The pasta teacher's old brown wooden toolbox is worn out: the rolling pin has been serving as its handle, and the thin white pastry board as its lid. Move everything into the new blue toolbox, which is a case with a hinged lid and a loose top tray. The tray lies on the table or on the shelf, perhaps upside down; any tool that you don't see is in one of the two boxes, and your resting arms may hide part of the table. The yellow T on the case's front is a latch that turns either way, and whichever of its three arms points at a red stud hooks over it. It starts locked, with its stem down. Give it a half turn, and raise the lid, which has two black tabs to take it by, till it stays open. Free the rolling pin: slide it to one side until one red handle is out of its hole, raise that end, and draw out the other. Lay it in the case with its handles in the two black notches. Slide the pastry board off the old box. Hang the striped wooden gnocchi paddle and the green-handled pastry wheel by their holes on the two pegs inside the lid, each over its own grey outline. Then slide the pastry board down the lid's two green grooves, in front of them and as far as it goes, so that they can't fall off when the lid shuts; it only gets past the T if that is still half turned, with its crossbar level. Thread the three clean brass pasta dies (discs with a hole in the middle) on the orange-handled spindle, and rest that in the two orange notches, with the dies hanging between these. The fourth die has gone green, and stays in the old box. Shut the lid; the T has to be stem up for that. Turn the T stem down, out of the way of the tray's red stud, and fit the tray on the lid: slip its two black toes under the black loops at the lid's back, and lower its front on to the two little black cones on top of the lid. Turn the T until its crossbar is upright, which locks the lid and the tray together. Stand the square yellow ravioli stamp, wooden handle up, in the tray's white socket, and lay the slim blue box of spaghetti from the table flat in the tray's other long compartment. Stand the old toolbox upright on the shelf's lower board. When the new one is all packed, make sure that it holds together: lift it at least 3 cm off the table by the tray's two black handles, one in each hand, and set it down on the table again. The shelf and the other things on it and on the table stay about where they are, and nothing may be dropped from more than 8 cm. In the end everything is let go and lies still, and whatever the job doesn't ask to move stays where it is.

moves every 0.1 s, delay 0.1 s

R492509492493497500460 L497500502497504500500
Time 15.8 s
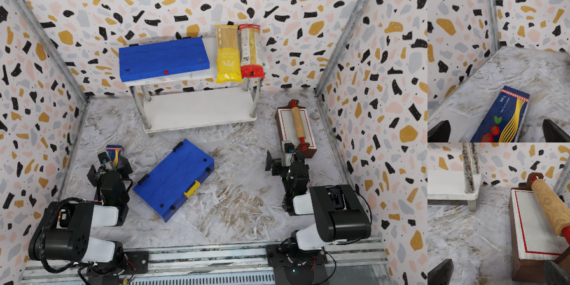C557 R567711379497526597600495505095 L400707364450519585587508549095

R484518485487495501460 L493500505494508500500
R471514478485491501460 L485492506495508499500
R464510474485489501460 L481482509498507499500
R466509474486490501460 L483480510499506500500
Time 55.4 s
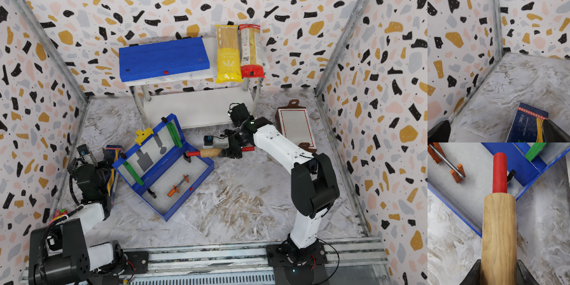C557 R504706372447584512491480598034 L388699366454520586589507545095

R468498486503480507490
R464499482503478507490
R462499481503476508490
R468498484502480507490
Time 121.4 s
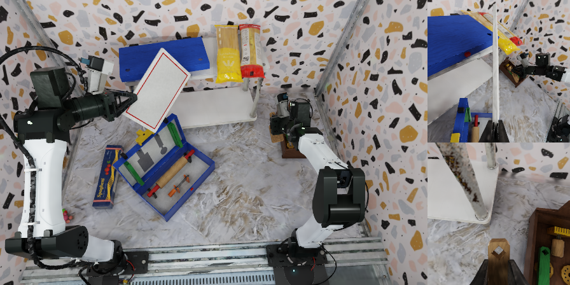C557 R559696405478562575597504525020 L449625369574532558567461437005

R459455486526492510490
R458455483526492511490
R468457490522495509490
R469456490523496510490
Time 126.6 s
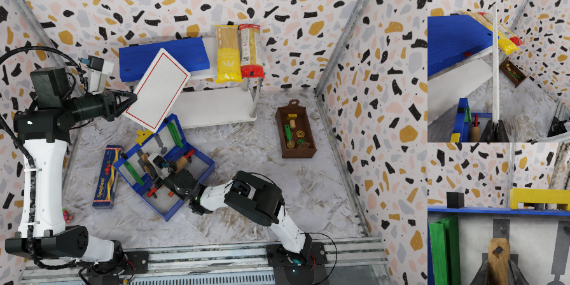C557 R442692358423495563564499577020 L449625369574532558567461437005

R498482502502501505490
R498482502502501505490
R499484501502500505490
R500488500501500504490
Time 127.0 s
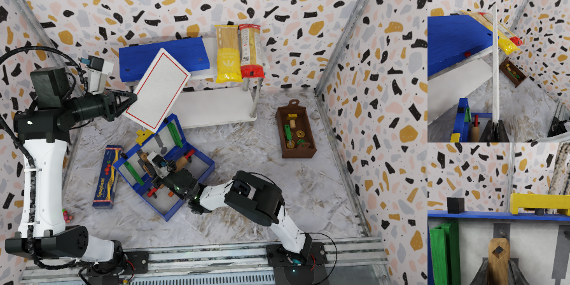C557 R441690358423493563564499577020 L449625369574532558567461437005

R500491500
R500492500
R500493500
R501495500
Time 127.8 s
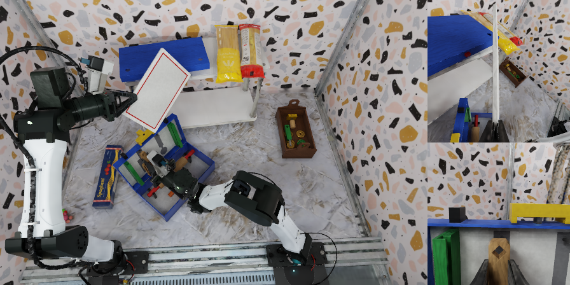C557 R441689358423490563564500577020 L449625369574532558567461437005

R501497502499502499490
R502495503499504499490
R501496503499504498490
R501495502499503499490
R501495501
R501495500
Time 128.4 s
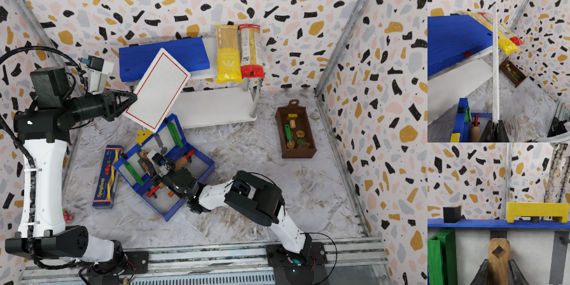C557 R441689359425492565565500576020 L449625369574532558567461437005

R500494499
R500494499
R500494499
R500494500
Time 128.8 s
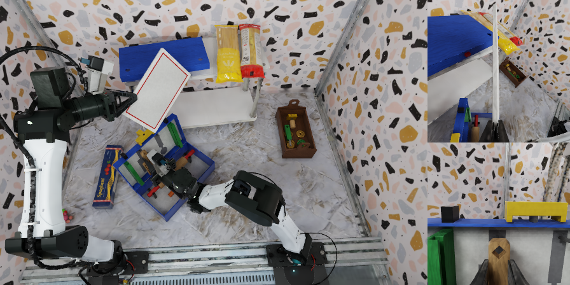C557 R442689360425492566566500575020 L449625369574532558567461437005

R500496500
hold
hold
hold
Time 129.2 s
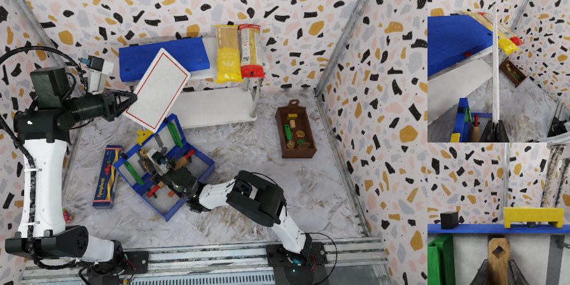C557 R442687360426492566566500575020 L449625369574532558567461437005

hold
hold
R499501498
R499501497
R499501497
R499501497
R499501498
R499501498
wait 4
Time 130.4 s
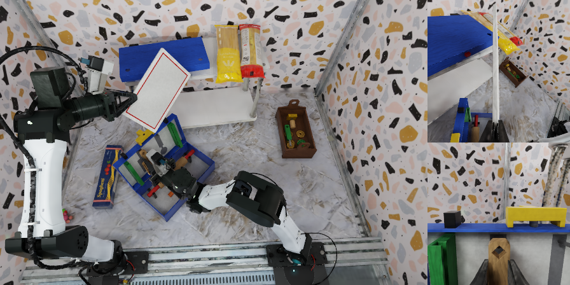C557 R441687359425492566566500575020 L449625369574532559567461437005

hold
R498502502500501499490
R495504504
R493505506
R491508507
R491516508499500497490
R491523508498500495490
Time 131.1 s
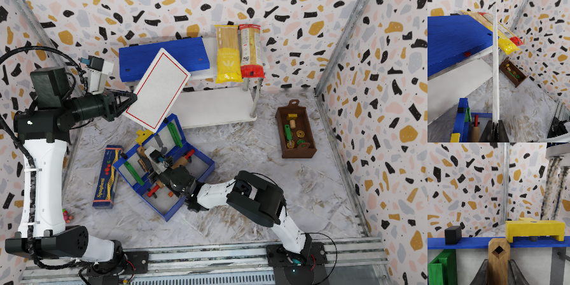C557 R440682360426487566567501574020 L449625369574532559567461437005

R492528508497500494490
R492528508497500494490
R490529509497500494490
R491529508497500494490
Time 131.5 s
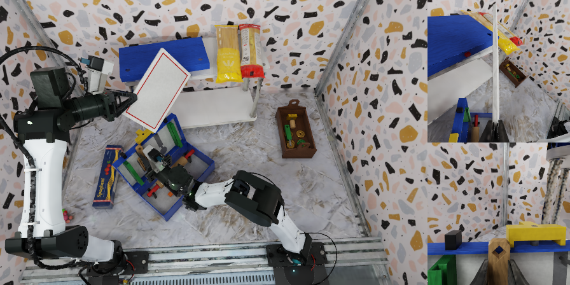C557 R439683361427487567567501574020 L449625369574532559567461437005

R493529506497499494490
R495528505497499494490
R495528504497499494490
R495528504497499494490
R495528504497499494490
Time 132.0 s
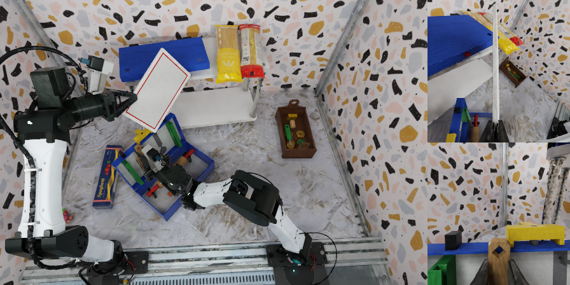C557 R438683362427487567568502574020 L449625369574532559567461437005

R496527503497499494490
R498523502497499494490
R499515502498499495490
R500509502499500497490
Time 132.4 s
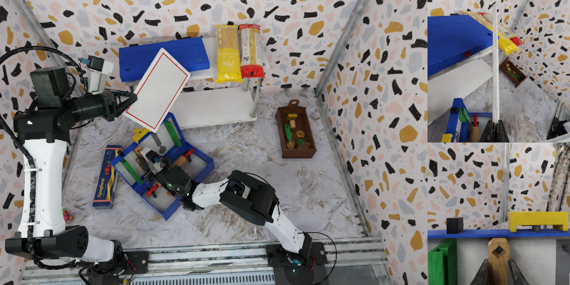C557 R436688362426490567567501574020 L449625369574532559567461437005

R501506502
R501505502
hold
R499498498
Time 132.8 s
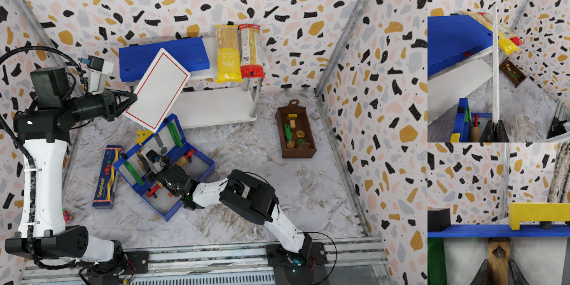C557 R437690363426493567567500574020 L449625369574532559567461437005

R500498498
R500498498
R500498498
R500498498
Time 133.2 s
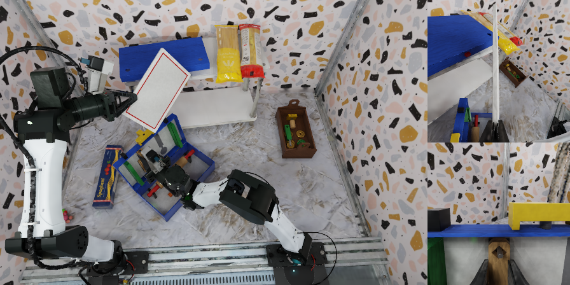C557 R437690363426493567567500574020 L449625369574532559567461437005

R500498499
R501498499
R501498500
R501498500
R501498500
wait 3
R507497496500500502515
R512495492501501503515
R519498486500501502514
R522491480500500503500
R530491484496501501500
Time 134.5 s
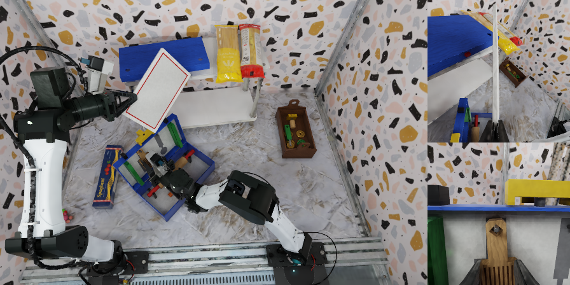C557 R441696361426496567567499574034 L449625369574532559567461437005

R536484492493503502500
R533476500493504505500
R535480507491505504500
R539489513489507501500
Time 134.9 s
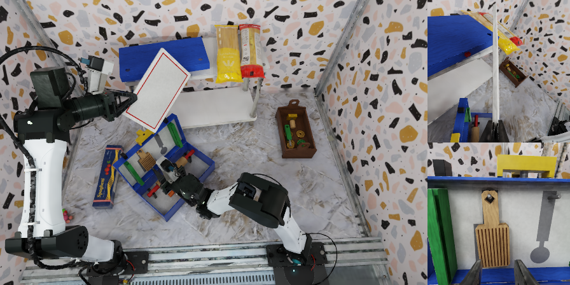C557 R450699357426504567567500574034 L449625369574532559567461437005

R545497516487507498500
R531493511491505500500
R530492509491504500500
R532495508490504499500
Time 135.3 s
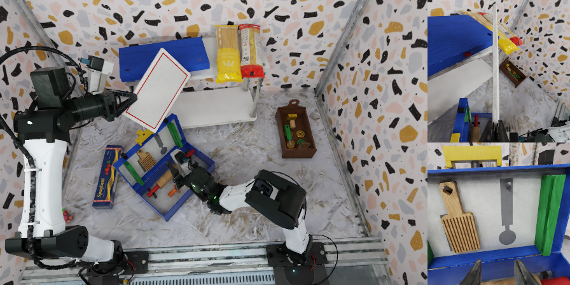C557 R463700362432515572573505568034 L449625369574532559567461437005

R541497508488504498500
R545494512487506499500
R544495511487505499500
R542498509486504498500
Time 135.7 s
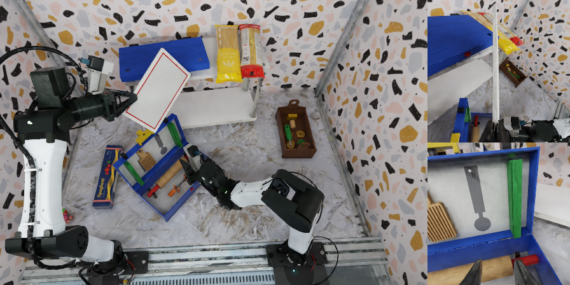C557 R477701367439527574579509561034 L449625369574532559567461437005

R543501508486504497500
R543502507486504497500
R543502505486504497500
R543502505486504497500
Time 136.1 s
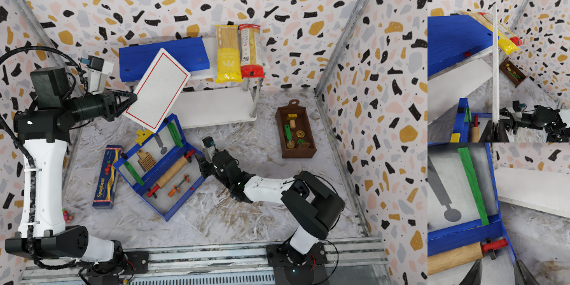C557 R491703372446540574583512554034 L449625369574532559567461437005

R543502505486504497500
R542502505486504498500
R541500506487504498500
R540495508488504499500
